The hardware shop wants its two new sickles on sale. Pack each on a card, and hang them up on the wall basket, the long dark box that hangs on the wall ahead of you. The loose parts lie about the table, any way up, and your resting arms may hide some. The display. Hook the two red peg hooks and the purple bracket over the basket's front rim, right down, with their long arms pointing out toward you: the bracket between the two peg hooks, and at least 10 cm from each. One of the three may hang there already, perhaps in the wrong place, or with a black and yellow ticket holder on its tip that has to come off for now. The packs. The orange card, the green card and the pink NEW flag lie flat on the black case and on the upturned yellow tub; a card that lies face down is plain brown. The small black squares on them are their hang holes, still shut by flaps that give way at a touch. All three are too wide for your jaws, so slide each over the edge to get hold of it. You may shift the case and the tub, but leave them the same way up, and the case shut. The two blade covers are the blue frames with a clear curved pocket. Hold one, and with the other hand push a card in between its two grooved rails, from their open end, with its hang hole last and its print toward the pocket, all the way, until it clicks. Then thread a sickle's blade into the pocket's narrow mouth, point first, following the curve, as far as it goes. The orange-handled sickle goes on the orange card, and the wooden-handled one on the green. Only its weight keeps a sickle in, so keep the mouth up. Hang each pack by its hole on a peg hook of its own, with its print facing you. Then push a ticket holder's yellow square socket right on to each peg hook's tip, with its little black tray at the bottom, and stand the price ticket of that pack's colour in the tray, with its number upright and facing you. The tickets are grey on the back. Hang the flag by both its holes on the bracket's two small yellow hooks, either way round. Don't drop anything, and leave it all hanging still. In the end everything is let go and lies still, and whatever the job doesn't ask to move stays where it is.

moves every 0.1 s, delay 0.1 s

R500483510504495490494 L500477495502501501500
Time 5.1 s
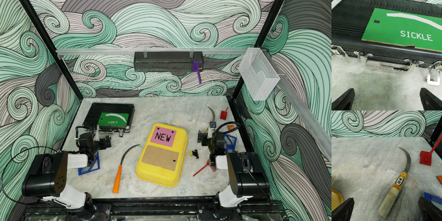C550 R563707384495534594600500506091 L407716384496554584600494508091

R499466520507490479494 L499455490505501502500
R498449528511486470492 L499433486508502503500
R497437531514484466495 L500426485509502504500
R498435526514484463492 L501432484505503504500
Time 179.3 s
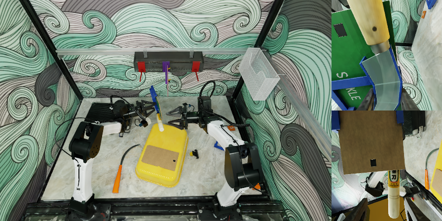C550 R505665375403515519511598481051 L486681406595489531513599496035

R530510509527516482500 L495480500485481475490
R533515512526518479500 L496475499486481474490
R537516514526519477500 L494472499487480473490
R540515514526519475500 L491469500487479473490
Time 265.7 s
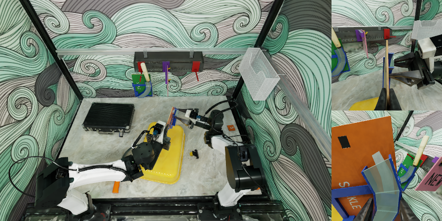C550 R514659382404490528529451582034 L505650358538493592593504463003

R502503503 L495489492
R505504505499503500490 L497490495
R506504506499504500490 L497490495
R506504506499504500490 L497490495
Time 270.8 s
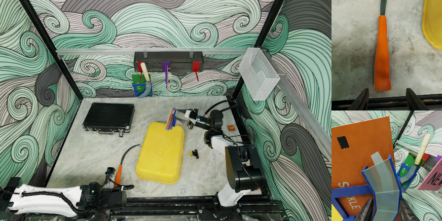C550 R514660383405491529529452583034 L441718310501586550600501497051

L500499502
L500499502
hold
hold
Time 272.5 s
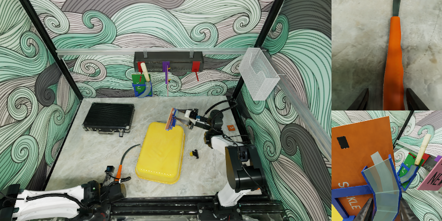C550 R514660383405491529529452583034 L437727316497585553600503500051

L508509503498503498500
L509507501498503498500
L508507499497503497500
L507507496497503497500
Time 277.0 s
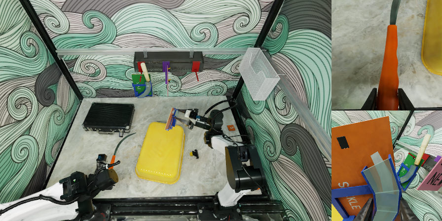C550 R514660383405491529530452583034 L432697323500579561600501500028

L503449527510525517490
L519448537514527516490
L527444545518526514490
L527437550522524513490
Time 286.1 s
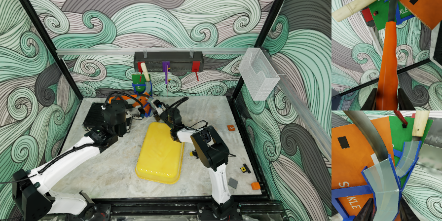C550 R483674413432492573572472564034 L445639387481515597464591478028

R492499494500496499490 L521516510483502516490
R491498493501496499490 L522519509483503516490
R492497494503496498490 L523520510483503517490
R492496493505496496490 L523524509484504516490
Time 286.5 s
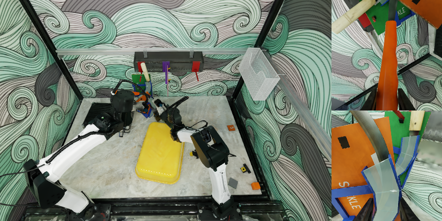C550 R484676413433493574573479565034 L448636391478522595457585470028

R490495492507495494490 L522527507484504516490
R489494492508495493490 L521529506484505516490
R489493491510495492490 L521531505484505516490
R488493491511495491490 L518532502486506515490
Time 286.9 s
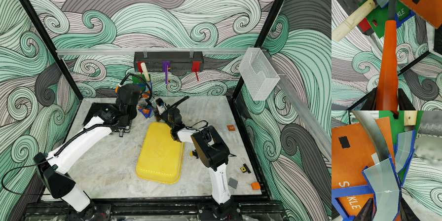C550 R484676414434494575574484565034 L450635394475526593454581465028

R487492490512494491490 L518535501486506515490
R487492490512494490490 L517538501486506515490
R487491490512494490490 L518541502486506515490
R487491490512494490490 L518541501486507515490
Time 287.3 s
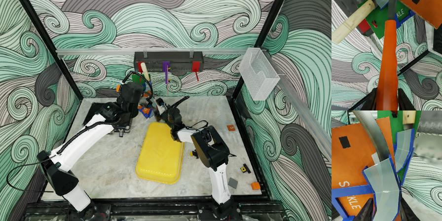C550 R484677414434495575575484565034 L450635394474527593453581464028

R487491490512494491490 L518540501486507515490
R487490490513494491490 L519540501486507515490
R487490490513494491490 L519540500486508515490
R487489490513494491490 L519539500486508514490
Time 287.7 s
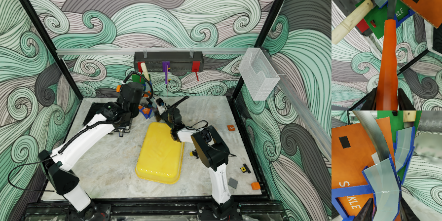C550 R484677414434495575575485565034 L450635394473527592453580463028

R487489490513494491490 L519539500486508514490
R487489490513494491490 L519539500486508514490
R487489490513494491490 L519539500486508514490
R487489490513494491490 L519539500486508514490
R487489490513494491490 L519541500486508514490
R487489490513494491490 L519544500486508514490
R488489490513494491490 L519547500486508514490
R487489490513494491490 L519549500486508514490
R487488490513494491490 L520549500486509514490
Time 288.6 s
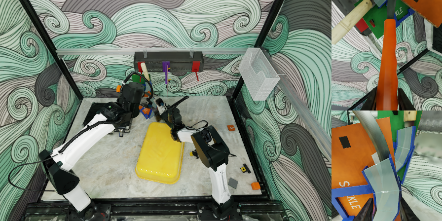C550 R484678414434496575574484565034 L450636394472527592453580463028

R487486490513494492490 L520546500486509513490
R487485490514494493490 L521544499485510513490
R487484490514494493490 L522543499485511513490
R487484490514494493490 L522543499485511513490
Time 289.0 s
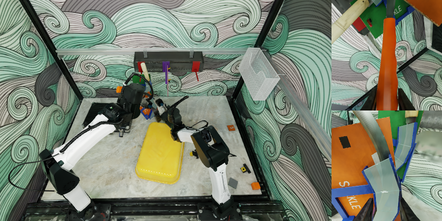C550 R484678414434497575574483565034 L449637395470526592453580462028

R487484490514494493490 L521543499485511513490
R487484490514494493490 L522543499485511513490
R487484490514494493490 L522543499485511513490
R487484490514494493490 L516543496488510510490
R487484490514494493490 L510543492492509507490
R487483490513494494490 L506541489495508504490
R487483491512494496490 L504537488496507503490
R489483492510494498490 L504533489497507502490
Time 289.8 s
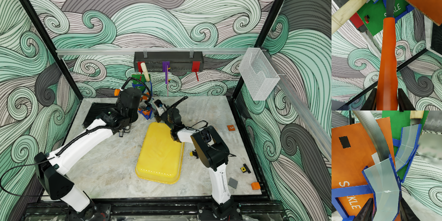C550 R484678413433498574573477565034 L447639392470523593457583466028

R492485493508495499490 L504532490498507501490
R493486495506496500490 L503529490500506500490
R495488496504496502490 L502527490501505499490
R496489497502497503490 L501525491502505498490
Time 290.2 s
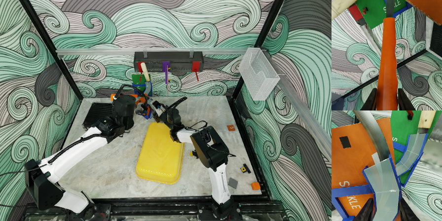C550 R482677412430496572569468565034 L443641388471517594462588472028

R498490499500498505490 L500522491504504496490
R500492500498500505490 L499520492504504496490
R502493502498501506490 L500517494504503495490
R504494504498503505490 L501515496504503494490
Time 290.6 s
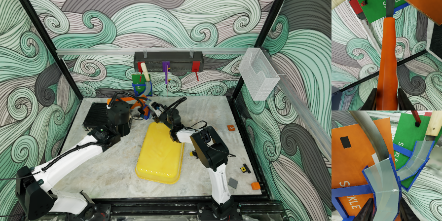C550 R479675410426493567565467568034 L440644384472513595465591477028

R508497507497505504490 L504512498503503495490
R513501511496507502490 L503509496504503494490
R513502511496507502490 L501507496504502494490
R512503511496507501490 L499507494505502493490
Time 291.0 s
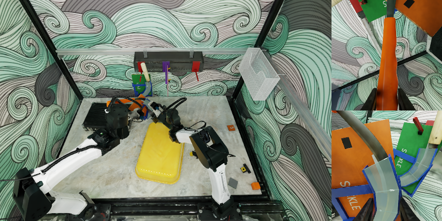C550 R478673409425491565564469570034 L440645383472511595467592480028

R512504510496507500490 L498505493506501492490
R512505510497507499490 L498505494505501493490
R512507509497506499490 L500503495504501494490
R511508508497506498490 L501503496502501495490
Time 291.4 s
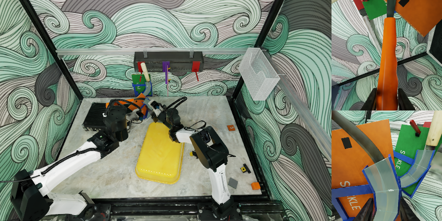C550 R478672409426490566566470569034 L439646383472508596470594483028

R508509506497504498490 L500502496502501496490
R506509505497504498490 L500503496502501496490
R505510505497503498490 L500503496501501496490
R505510504497502498490 L499502496501501497490
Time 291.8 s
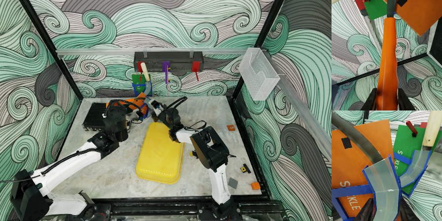C550 R479672410427490568567470568034 L439647383473508596472595484028

R504509503498502498490 L499500497
R503509503498501498490 L499499498
R502508501
R499506499 L501504501
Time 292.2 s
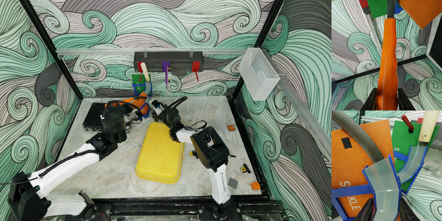C550 R480673411429492570569471566034 L439645382473506596475596487028

R497505498 L501506502498500502490
R497504497 L501506502498500502490
R497504497 L501505501
R497504498 L502505501
R497504498 L502505501
R498504498 L501505501
R498504499 L501505501
R498504499 L500505501
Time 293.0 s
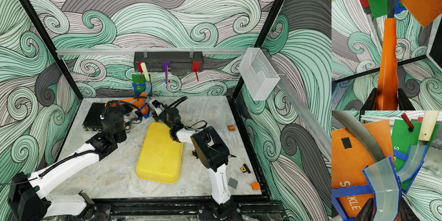C550 R480673411429492570568471567034 L439645382474507596475596487028

R499504499 L500504501
R499503500 L500502501
R500503500
R500503500
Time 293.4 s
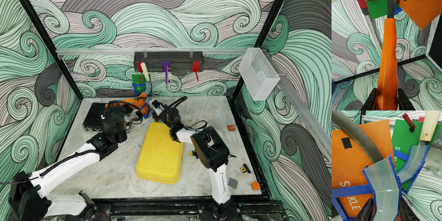C550 R480673411428492569568471567034 L439647382473508596474595485028

R500503500
R500503500
R500502500
hold
L500498500
L506499503498500504490
L512500507495501507490
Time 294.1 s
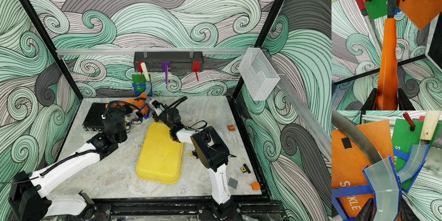C550 R480674410428492569568471567034 L439647382474508596473595485028

L515497511492500510490
L518490511492501511490
L517488509492500512490
R500497500 L516489508491500513490
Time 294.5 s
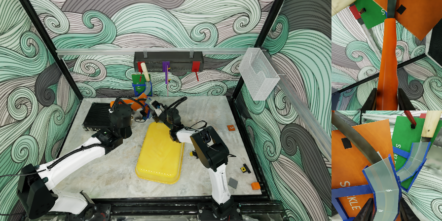C550 R480675411428493569568471567034 L443647386474513596465591478028

R500497500 L515492508490500514490
R500497500 L515494509489500514490
R500497500 L514496509490500514490
R499497500 L513499508490500513490
